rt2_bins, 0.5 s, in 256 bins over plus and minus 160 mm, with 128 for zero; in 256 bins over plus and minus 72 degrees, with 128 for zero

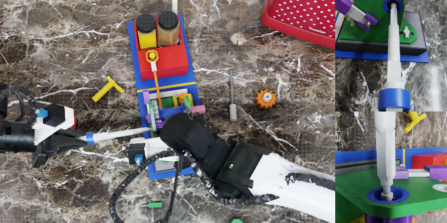R 255 -6 108, 62 37 -69, 72 10 69, 21. L 227 181 104, 8 -87 -48, -98 -15 10, 12. Camera 1 -2 853, 36 1 -93, 0 -100 -1

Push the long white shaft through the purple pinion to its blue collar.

0 128 128 128 128 128 128 255 129 124 128 128 127 129 255
